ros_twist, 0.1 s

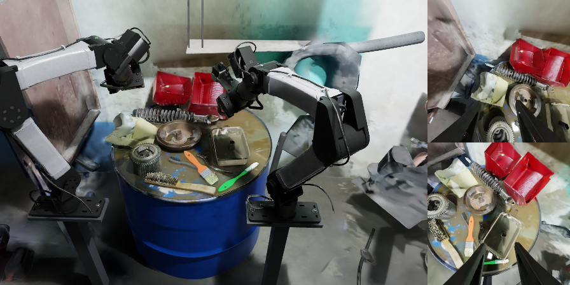R 251 -145 207, 55 36 -75, 65 -75 11, 49. L 307 169 250, 70 14 -70, 27 -96 8, 59. Camera -614 -133 790, 77 3 -64, 3 -100 0

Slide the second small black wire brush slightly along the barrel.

right_twist: {linear: {x: 0.001, y: 0.018, z: -0.001}, angular: {x: -0.01, y: 0.00, z: 0.04}}
right_gripper: {position: 0.050}
left_twist: {linear: {x: 0.000, y: 0.000, z: 0.000}, angular: {x: 0.00, y: 0.00, z: 0.00}}
left_gripper: {position: 0.060}
